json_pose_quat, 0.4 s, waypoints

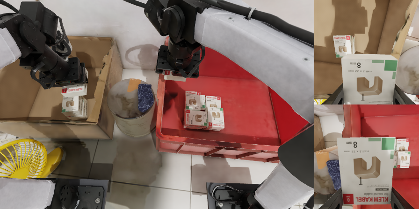R 347 -42 317, 24 -3 -97, -11 -99 0, 65. L 328 271 282, 22 1 -97, 16 -99 3, 65. Camera 46 6 730, 43 1 -90, 3 -100 0
{"right": {"position": [0.347, -0.042, 0.317], "rotation": [0.008, 0.991, -0.053, 0.123], "gripper": 0.065}, "left": {"position": [0.328, 0.271, 0.282], "rotation": [0.004, 0.990, 0.083, 0.112], "gripper": 0.065}}

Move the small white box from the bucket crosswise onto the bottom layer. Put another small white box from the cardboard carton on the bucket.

{"right": {"position": [0.365, -0.087, 0.287], "rotation": [0.020, 0.963, -0.235, 0.133], "gripper": 0.054}, "left": {"position": [0.333, 0.239, 0.308], "rotation": [-0.008, 0.986, 0.106, 0.129], "gripper": 0.054}}
